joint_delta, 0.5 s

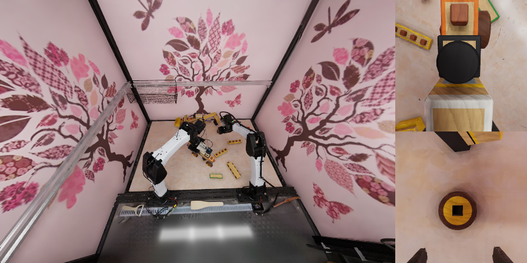R joints 13 127 101 -34 1 0, 531 -186 66, 49 10 -87, 21 -98 1, 62. L joints -39 99 100 -79 15 89, 247 44 205, -1 -31 -95, -76 62 -20, 31. Camera -140 80 871, 64 -3 -77, -4 -100 0

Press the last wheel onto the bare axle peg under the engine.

R504544537506500499526 L500500500500500500469
